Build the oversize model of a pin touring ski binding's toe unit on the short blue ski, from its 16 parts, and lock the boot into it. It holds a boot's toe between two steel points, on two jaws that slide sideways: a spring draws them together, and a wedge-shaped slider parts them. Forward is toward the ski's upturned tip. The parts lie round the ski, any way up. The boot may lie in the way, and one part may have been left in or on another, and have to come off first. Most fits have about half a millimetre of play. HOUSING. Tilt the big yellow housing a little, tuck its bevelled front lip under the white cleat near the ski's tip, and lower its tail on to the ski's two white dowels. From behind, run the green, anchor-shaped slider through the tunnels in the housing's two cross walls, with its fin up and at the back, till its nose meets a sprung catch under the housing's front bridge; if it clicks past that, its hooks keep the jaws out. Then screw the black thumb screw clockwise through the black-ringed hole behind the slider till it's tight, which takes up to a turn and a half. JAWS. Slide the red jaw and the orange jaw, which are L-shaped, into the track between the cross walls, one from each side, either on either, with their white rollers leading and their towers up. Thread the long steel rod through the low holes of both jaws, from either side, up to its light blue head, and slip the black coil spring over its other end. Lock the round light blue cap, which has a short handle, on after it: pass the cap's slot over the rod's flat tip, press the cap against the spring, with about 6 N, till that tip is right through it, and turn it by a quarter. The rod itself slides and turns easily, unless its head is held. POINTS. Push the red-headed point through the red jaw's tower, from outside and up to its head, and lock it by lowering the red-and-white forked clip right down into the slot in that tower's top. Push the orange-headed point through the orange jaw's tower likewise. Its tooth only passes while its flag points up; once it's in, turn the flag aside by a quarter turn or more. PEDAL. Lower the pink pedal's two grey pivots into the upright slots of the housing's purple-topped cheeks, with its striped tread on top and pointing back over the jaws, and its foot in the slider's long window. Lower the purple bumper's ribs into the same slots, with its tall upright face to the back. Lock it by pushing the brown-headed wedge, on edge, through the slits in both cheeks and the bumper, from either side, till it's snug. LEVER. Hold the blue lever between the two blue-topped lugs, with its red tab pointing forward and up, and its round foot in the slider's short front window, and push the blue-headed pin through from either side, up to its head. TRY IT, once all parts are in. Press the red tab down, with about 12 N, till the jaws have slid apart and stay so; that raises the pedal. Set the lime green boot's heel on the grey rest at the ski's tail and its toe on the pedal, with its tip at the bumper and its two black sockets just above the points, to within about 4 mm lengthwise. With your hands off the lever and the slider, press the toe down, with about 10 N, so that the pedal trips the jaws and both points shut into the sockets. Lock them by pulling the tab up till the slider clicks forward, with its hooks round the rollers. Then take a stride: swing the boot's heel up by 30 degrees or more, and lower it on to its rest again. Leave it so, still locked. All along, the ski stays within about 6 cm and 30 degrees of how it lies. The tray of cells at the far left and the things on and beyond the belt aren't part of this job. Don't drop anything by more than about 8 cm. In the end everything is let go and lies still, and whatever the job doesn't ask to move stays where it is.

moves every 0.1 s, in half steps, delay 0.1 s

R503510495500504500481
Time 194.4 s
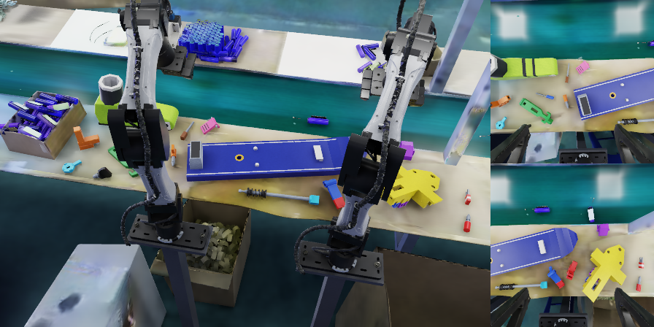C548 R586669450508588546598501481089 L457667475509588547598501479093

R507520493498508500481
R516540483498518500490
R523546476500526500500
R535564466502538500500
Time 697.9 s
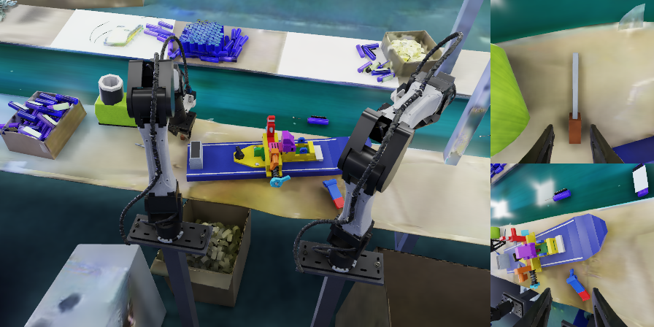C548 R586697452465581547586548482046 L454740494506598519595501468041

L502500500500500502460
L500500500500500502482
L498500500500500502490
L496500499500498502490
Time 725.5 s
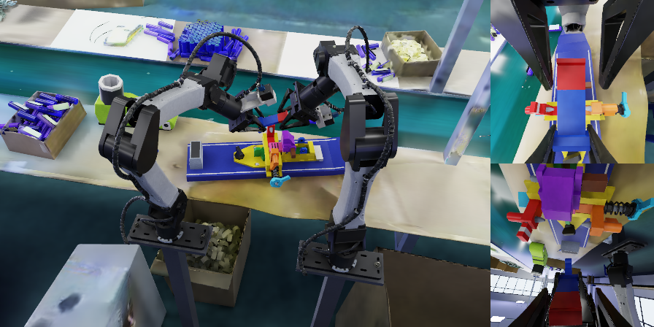C548 R525695462435576506506513401051 L516700463575565514505516401034

R503498506505502495500
R503498506505502495500
R503500506505502495500
R503498504
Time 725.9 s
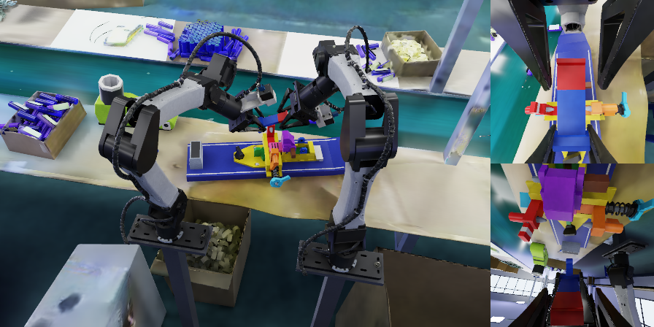C548 R525695462436576508506515401051 L516700463575565514505516401034

hold
hold
hold
hold
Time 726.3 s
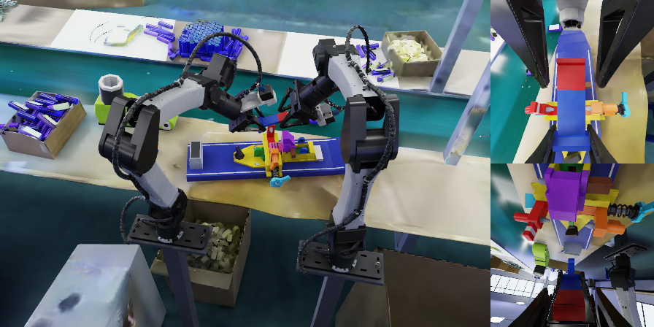C548 R526695462437577509505516401051 L516700463575565514505516401034

hold
R498502500498498502460
R498502500498500502460
R498502500498500502468
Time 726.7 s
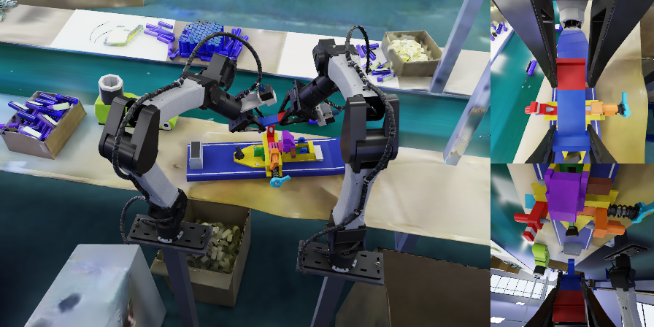C548 R526695463437577510505516401026 L516700463575565514505516401034

R498502498498500502475
R498502498498498500475
R498502498498498500475
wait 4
L500500500500500500514
L500500500500500500514
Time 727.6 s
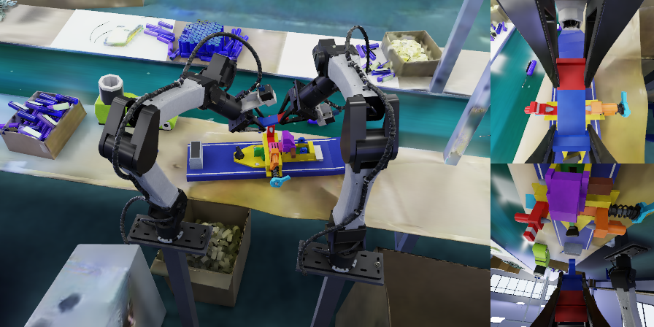C548 R526695463437577509505516401026 L516700463575565514505516401034

L500500500500500500513
hold
R502496502
R502494502
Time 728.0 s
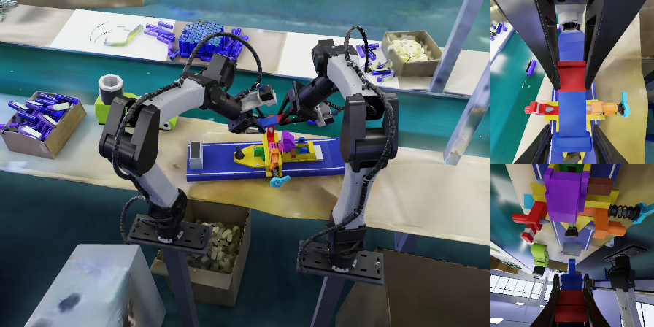C548 R525695463437577508506516401026 L516700463575565514505516401046

R500494502
R500496502
hold
hold
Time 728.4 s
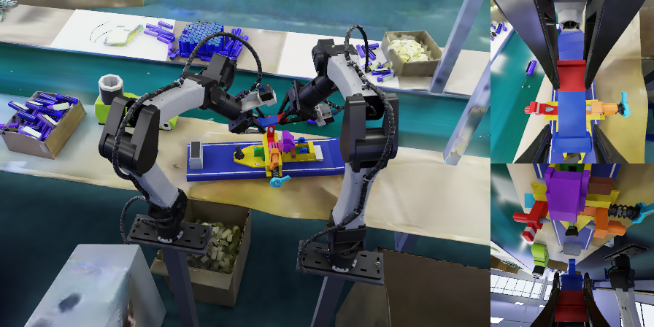C548 R525695463437577508506516401026 L516700463575565514505516401046

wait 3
R517498506500502498490
R532500509497502494490
R557500516495502491490
R576506519490502485490
R583510516489500481490 L487492496
R585512513489498479490 L476484491
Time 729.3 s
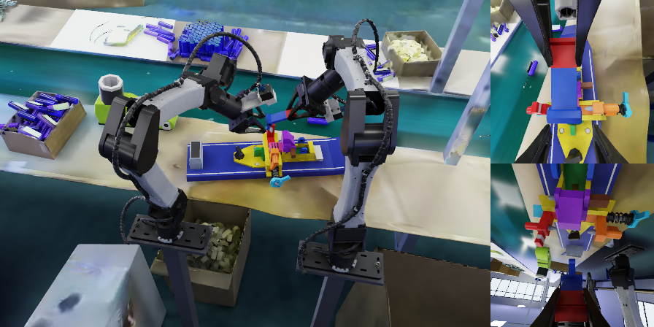C548 R535693468439579509503514401026 L516699464575565515505516401047

R581512502487496478490 L450478491494482499500
R579514498485496478490 L433472488490464498500
R581522498482496476490 L408496494481430495500
R585530497482496476490 L389538501471400494500
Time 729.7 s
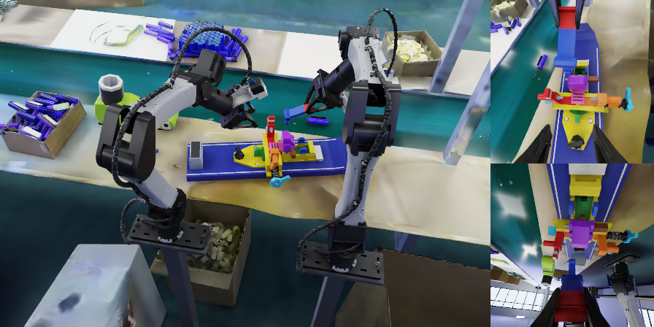C548 R546693472445583507504511401026 L506694465573563527522516404047

R570548493482496476490 L374574511459376494500
R555564488483496478490 L371578528459362494500
R532562485485496482490 L365568541465354493500
R520558485488496488490 L359566544467350493500
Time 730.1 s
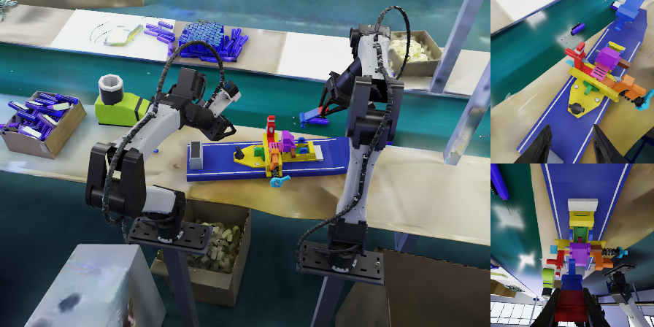C548 R555699472452588502505505400026 L488705466548571552574499433047

R515544492493498491490 L352568541469346493500
R513532494495498493490 L350568537471346494500
R511522494495498493490 L357566530473354496500
R511520492493498493490 L364562521475364498500
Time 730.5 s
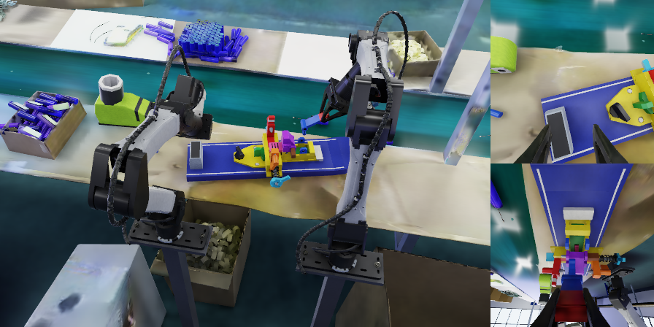C548 R555702472453588501505504400026 L467715472507581558600492499047

R509520491493498493490 L379550514482378499500
R509520491493500493490 L391532515488388500500
R509518491493500495490 L397528514488394502500
R505512493495500497490 L398532507484396502500
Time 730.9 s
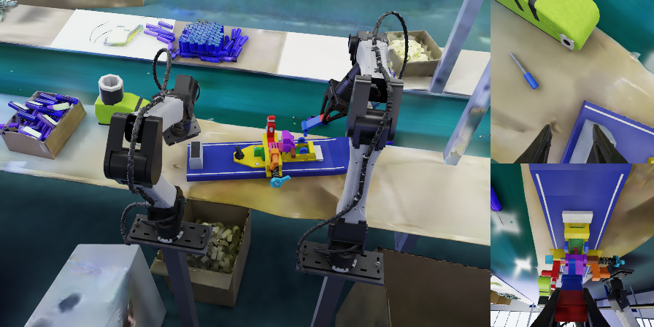C548 R556704471455589499506502400026 L451723476479588543584494554047

R504506497 L411532499484408502500
L424530493484420504500
L446528488491444505500
L457528486493462505500
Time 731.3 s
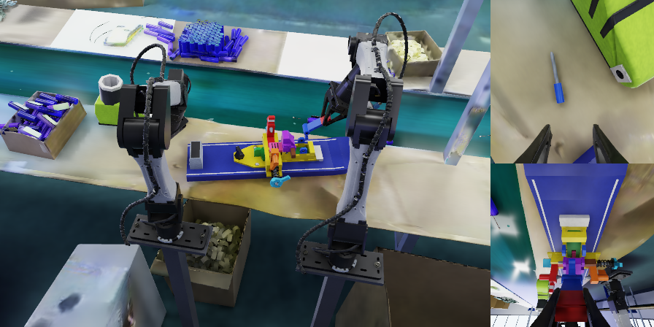C548 R557705471456590498506501400026 L440729479466591525555498583047

L473518480493478507500
L481510485495486507500
L488504486495492507500
L488504486495494507500
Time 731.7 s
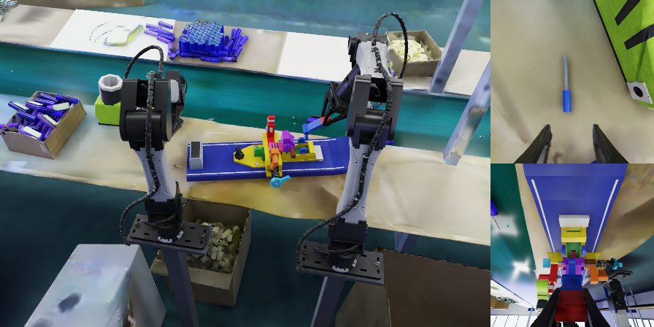C548 R557705471456590498506501400026 L438731478465591521548498588047

L488504488495496507500
L488504486495496507500
L490504487495496507500
L492504487495498505500
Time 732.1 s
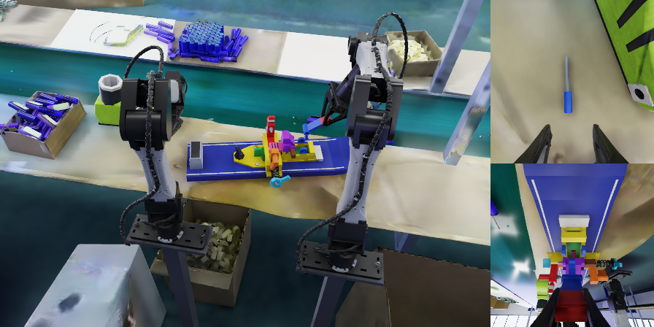C548 R557705471456590498506501400026 L437731478463590521547499588047

L496504488
L499504492
L501504494
L501504494
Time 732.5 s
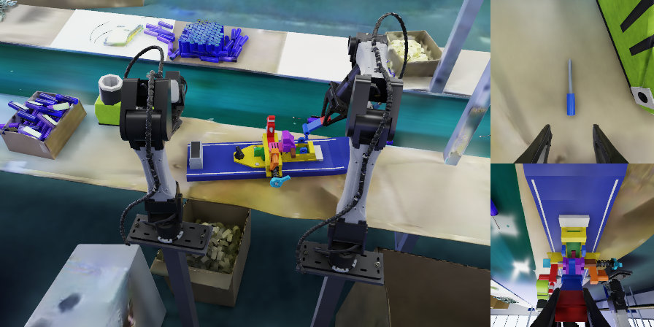C548 R557705471456590498506501400026 L436731477461590520547501588047

L501504496
L501502496
L502502498
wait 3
L498514502500496500490
L495524505500492502490
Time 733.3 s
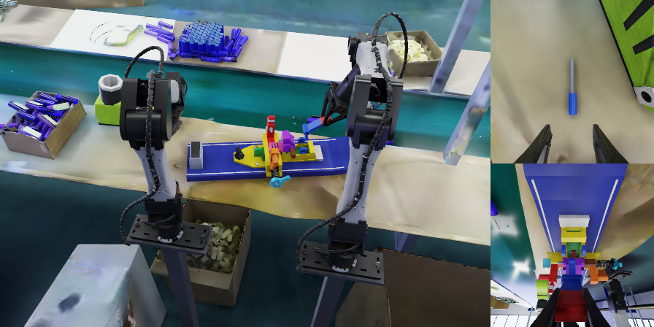C548 R557705471456590498506501400026 L436731477461590519547502588043

L489534508502492502495
L486534512504494501500
L483528519508496501500
L483524523508498501500
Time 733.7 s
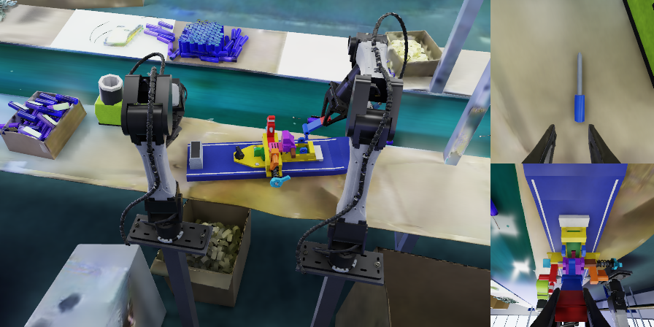C548 R557705471456590498506501400026 L434738475460591514543505590037

L485520522508500501500
L489516522508502501500
L493510519506504501500
L495506519506504501500
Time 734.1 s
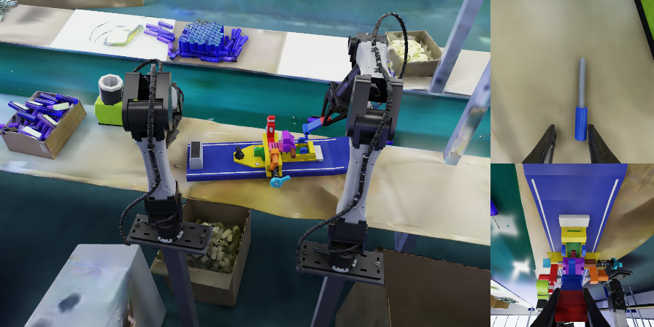C548 R557705471455590498506501400026 L433741477460590516542503590037

L496504515
L498502510
L497502509
L499502506
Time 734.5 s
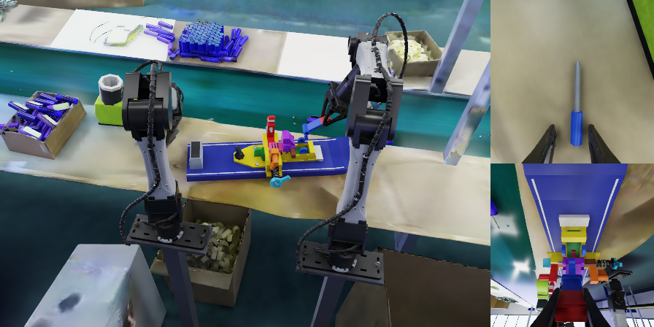C548 R557705471455589498506501400026 L433741478460590517543502590037

L499502506
L499502504
L501502504
hold
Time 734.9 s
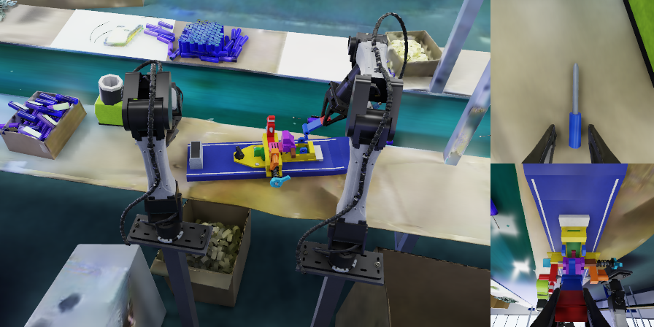C548 R557705471455589498506501400026 L432741478459590518543502590037

hold
hold
L502502500500500498463
L502502500500500498463
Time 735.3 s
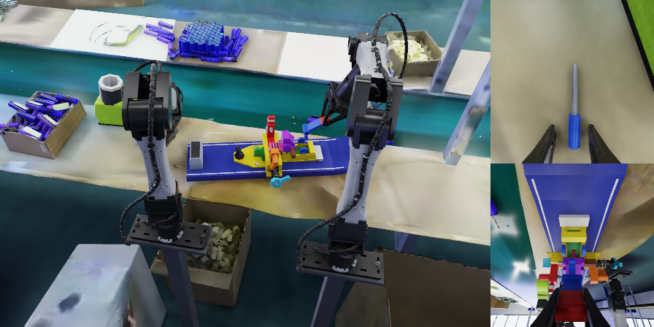C548 R557705471455589498506501400026 L432741479459589519544501590016

L502502498498500498485
L501502496498500498490
L501502496498500498490
L502502498498500498490
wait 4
R498510498 L502490500
R498520498498500502490 L502478500
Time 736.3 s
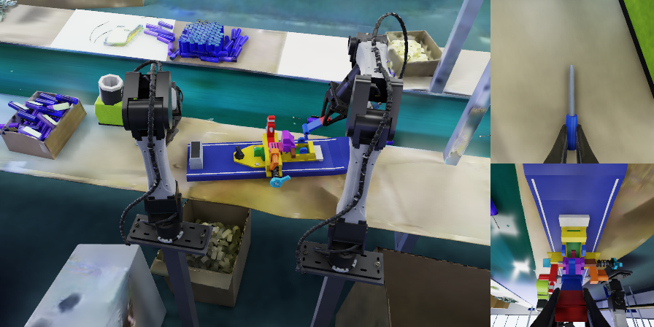C548 R556705471455589498506501400026 L432741479460590518544501590011

R496530499 L502464500
R496532503501500504490 L500450502
R497530505 L499420504
R499528506 L496394511509500505490
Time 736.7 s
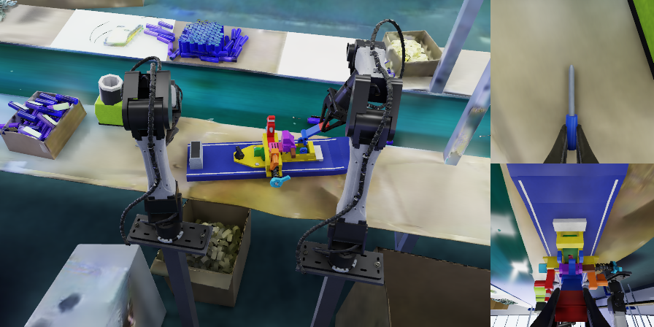C548 R556711469454589496506498400026 L433739477462592513544505590011

R499516508 L494356513511498504490
R501508506 L495334507511498504490
R501502506 L497320496509508503490
L501314482508518501490
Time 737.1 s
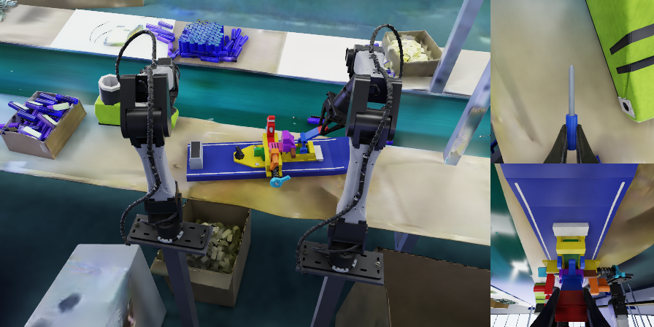C548 R556713470454589497506500400026 L433713482463591520545499589011

L522328448506532497490
L545340422507542495490
L574380388507548493490
L594408370509552493490
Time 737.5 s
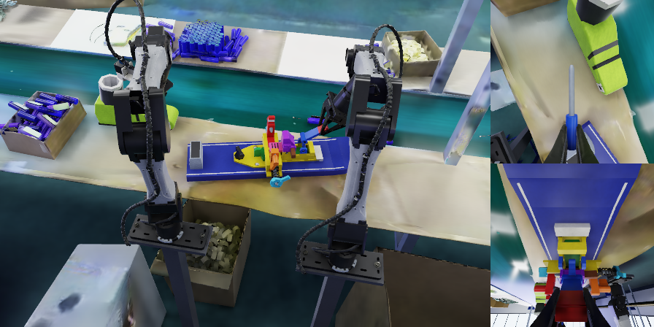C548 R556713470454589497506500400026 L438692474470591529558493581011

L605442369509552493490
L604466371509546493490
L591494393507536493490
L580506417507526493490
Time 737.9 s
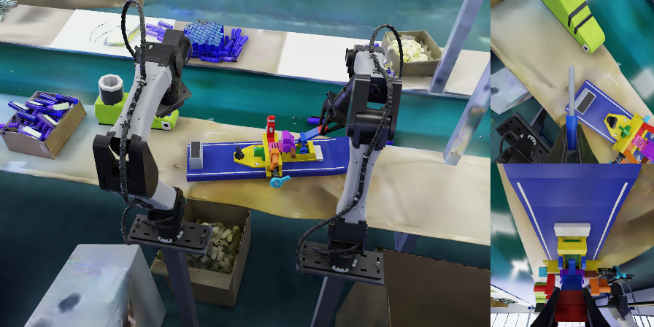C548 R556713470454588497506500400026 L457685454486590541580486558011

L568514439509514495490
L562516456514510496490
L566524468517508493490
L571530477521508491490
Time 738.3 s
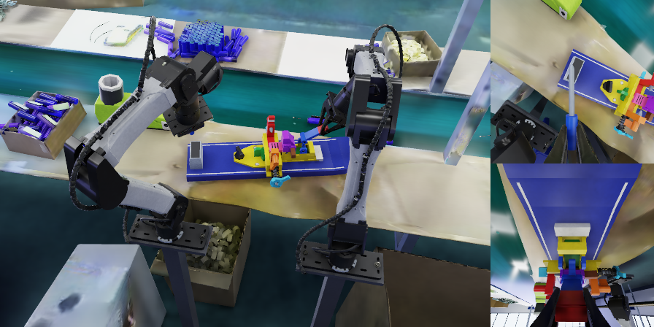C548 R556713470454588497506500400026 L471690443496591541590486541011

L592538480524512486490
L613544485527516480490
L635546494529520475490
L652546501528522471490
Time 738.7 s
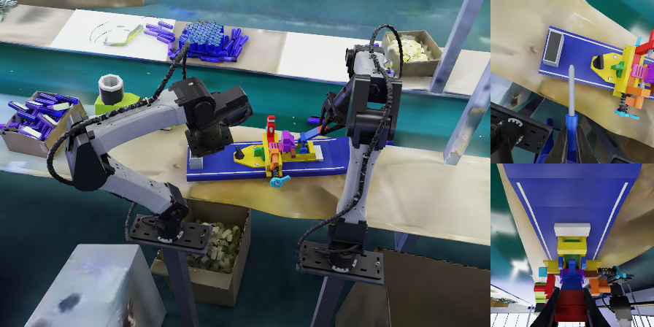C548 R556713470454588497506500400026 L487701436504590543596485524011

L660534514527524468490
L665522521525526464490
L665506534523518466490
L666496540520512471490
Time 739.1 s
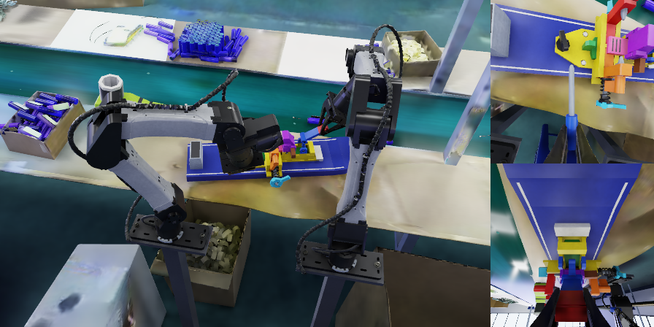C548 R556713470454588497506500400026 L508711436514588546597479510011

L664490542518506475490
L662478542516502475490
L645478539516502475490
L653478535515504467490
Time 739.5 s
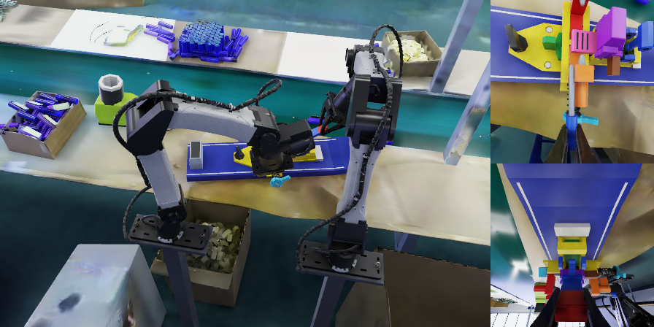C548 R556713470454588497506500400026 L521720441502588547599492510011

L660478526513506453490
L665476523515508441490
L672476516516510431490
L678476513515510427490
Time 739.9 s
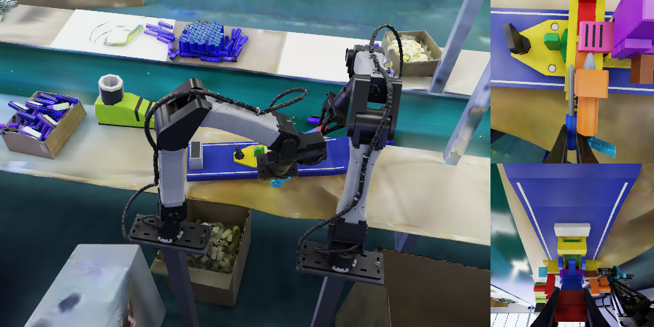C548 R556713470454588497506500400026 L521726443492588547599503511011

L684484510515512425490
L688494510515510423490
L690492510512510421490
L691490505508508418490
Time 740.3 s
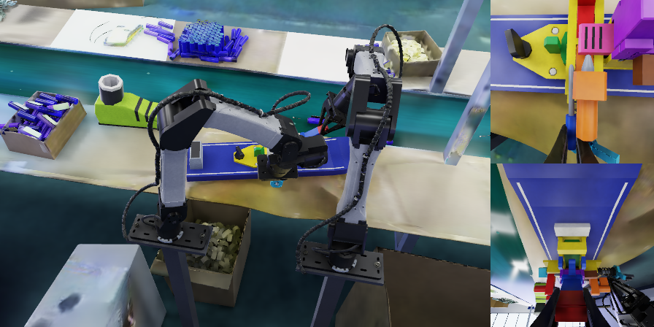C548 R556713470454588497506500400026 L521726444490586551599506509011

L691490503505508416490
L692490501503508415490
L692488501503508415490
L690490501503508415490
L692488501503508415490
L692488501503508415490
L654492501502506431490
L615494501502504449490
L583496500501504464490
L551498500501502478490
L528500500500500488490
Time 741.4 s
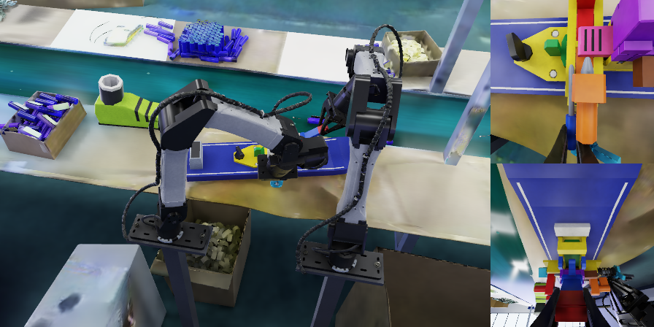C548 R556713470454588497506500400026 L521726444489585551599507509011

L506502499500500498490
L498498498
L491498495
L487490496
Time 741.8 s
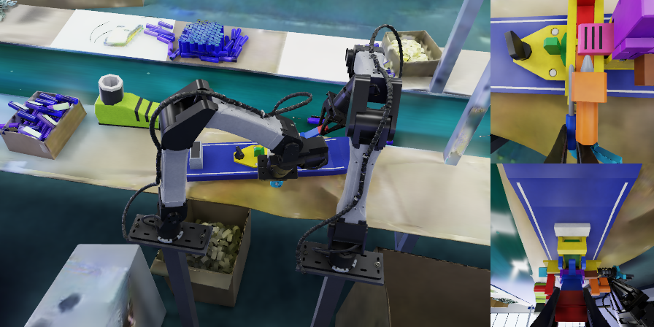C548 R556713470454588497506500400026 L520727444489586551599507509011

L483482496501500494490
L487464496501500494490
L487446496501502494490
L492424499503502495490
